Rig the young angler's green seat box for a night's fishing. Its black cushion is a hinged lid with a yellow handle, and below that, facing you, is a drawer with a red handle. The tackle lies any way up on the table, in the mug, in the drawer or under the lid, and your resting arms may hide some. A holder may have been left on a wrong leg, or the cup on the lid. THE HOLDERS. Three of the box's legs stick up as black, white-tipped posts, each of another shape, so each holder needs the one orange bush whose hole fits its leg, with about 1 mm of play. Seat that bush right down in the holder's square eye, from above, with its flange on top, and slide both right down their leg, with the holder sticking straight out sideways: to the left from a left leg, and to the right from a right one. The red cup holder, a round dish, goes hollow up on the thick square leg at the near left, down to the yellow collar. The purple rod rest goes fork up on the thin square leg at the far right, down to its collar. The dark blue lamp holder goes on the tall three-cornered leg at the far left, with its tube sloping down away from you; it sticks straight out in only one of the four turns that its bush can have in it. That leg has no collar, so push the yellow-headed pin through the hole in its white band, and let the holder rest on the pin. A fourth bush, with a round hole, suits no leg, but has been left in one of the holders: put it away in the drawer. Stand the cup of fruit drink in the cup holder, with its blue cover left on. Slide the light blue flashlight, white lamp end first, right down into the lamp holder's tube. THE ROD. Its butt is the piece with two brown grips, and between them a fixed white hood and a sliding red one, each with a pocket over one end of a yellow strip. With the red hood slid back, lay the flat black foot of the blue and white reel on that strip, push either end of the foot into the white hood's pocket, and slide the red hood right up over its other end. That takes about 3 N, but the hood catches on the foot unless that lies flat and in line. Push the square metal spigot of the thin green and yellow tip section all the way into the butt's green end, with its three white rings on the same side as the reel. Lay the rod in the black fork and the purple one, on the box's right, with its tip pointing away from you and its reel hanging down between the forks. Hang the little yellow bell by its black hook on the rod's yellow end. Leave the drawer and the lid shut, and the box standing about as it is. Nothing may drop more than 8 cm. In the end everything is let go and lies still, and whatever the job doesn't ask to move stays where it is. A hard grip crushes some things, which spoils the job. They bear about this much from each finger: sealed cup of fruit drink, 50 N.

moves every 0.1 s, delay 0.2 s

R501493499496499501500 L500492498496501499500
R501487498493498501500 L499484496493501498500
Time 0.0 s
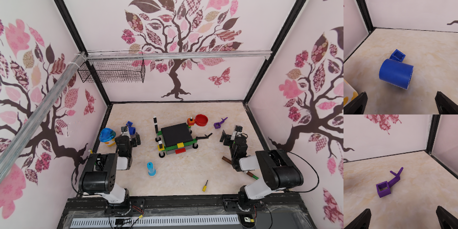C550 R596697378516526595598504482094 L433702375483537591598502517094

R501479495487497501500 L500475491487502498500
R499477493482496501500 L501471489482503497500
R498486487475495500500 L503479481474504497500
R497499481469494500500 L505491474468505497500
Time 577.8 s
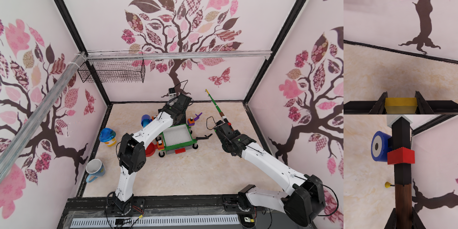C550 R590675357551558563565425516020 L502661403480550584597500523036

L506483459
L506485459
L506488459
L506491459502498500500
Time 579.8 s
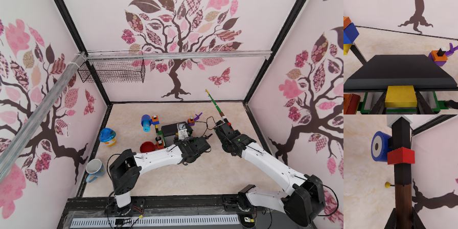C550 R590675357551558563565425516020 L514676357480545587597499522036

L506538485
L505529490
L504525493
L504523495502499499500
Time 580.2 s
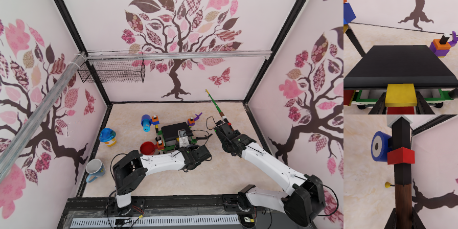C550 R590675357551558563565425516020 L515684353480543588597499522036

L504525495
L504524495
L504521496
L504518497
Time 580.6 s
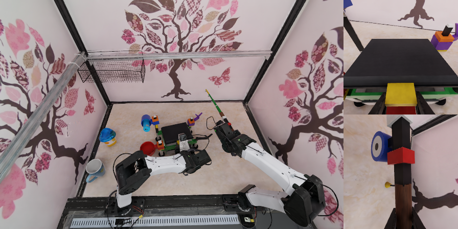C550 R590675357551558563565425516020 L515689351480542589597499522036

L504518497
L503516498
L503513498
L503510498
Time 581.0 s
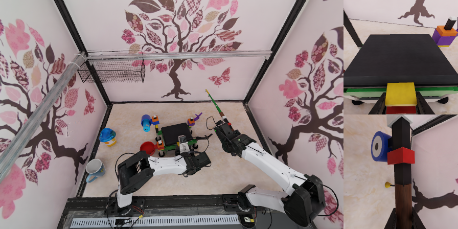C550 R590675357551558563565425516020 L516693351480541589597499522036

L501510501500499500500
L499511503499498501500
L498511504
L498511504
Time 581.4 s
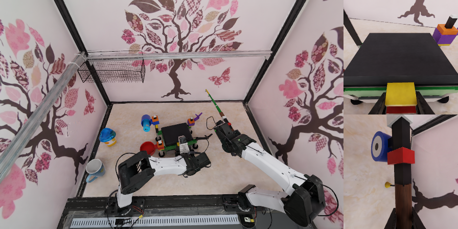C550 R590675357551558563565425516020 L516693350480541589597499522036

L498510503
L498511503
L498511504
L498510504
L498509503
L498506504
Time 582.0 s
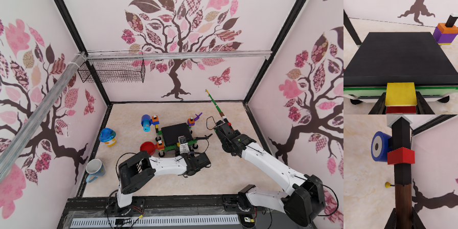C550 R590675357551558563565425516020 L516694350480542589597499522036

L498505504
L498504503
L498502504
L498502504
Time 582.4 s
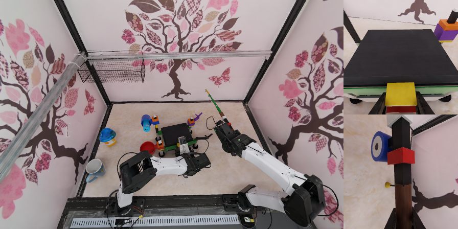C550 R590675357551558563565425516020 L516696350480542588597500522036

L498502504500499500520
L498502504500499500520
L499502501499499501512
L502503496499501503500
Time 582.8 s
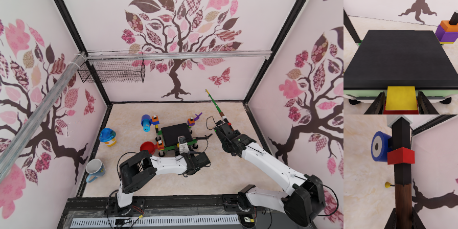C550 R590675357551558563565425516020 L515696352479542588597498524049

L502503496499501503500
L502502496499502503500
L501500497499501503500
L501497498
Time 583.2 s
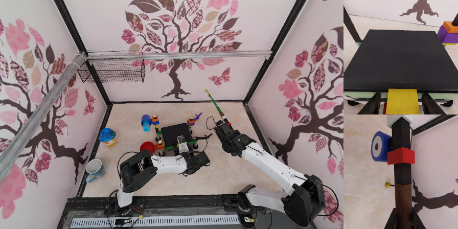C550 R590675357551558563565425516020 L515696352478542588597498525055

L501497499
L502497500
L502497500
L502498500
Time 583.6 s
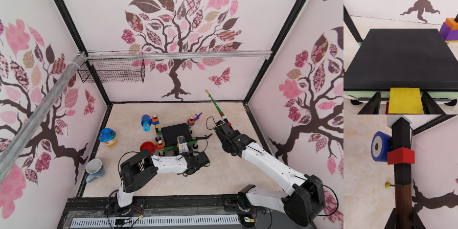C550 R590675357551558563565425516020 L514697352477543587597501525055

L502498500
L501499500
L501499500
hold
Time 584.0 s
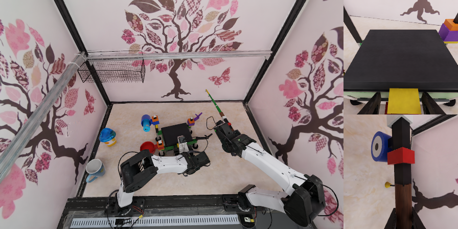C550 R590675357551558563565425516020 L514696352477543588597500525055

hold
L506491491501501499500
L511483482503501498500
L511482478503501498500
L505485478
L497489481502498501500
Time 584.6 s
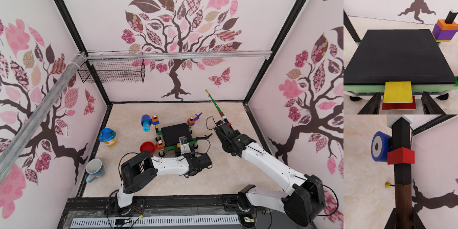C550 R590675357551558563565425516020 L518694349480543588597499522055

L494489482501497502500
L495489482502497502500
L496489481502497502500
L495491481502498502500
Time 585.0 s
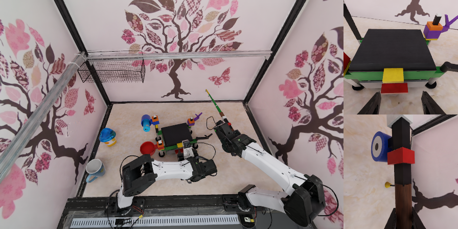C550 R590675357551558563565425516020 L521690342482543589598497521055

L495491481501498503500
L495490481501498502500
L496491481500497502500
L495492480500497503500
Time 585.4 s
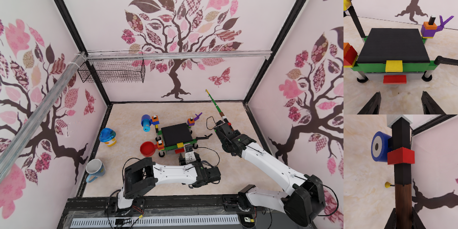C550 R590675357551558563565425516020 L523687335483543589598496521055

L494494479499497503500
R485499502 L490494480499497503500
R471497504499499500490 L487493481498497503500
R472497505 L487495488498497503500
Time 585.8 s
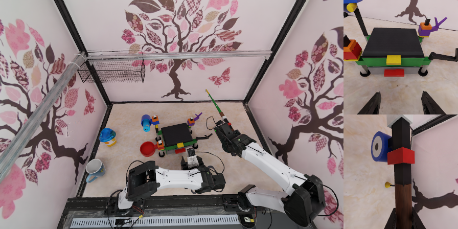C550 R590675357551558563565425515020 L525684329483542589598495521055

R470498503498501501490 L479494491498496503500
R471500498498503502490 L470493492498496503500
R463500497498503501490 L459492496497495502500
R460501495498503501490 L451489499497493502500
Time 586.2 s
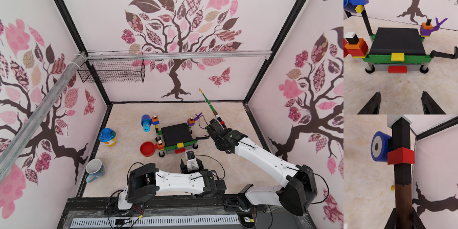C550 R580673359549559564566427518020 L523682325481543588597496523055

R467502494498504500490 L447488502496492500500
R475501493499505499490 L445490502496491500500
R481501492499505498490 L445494503496491501500
R489503493499505498490 L445497503495492500500
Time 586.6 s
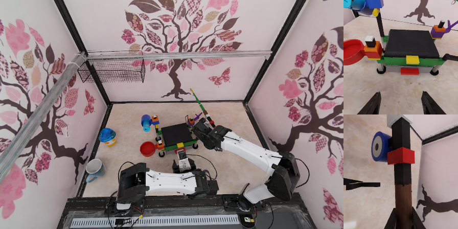C550 R565673359546562564568430520020 L512680324478545587596496526055

R495505494499504497490 L445500502494492500500
R500505495499503496490 L450501502494493499500
R501511496500502496490 L452502502494493499500
R501516497500501496490 L452504502494493499500
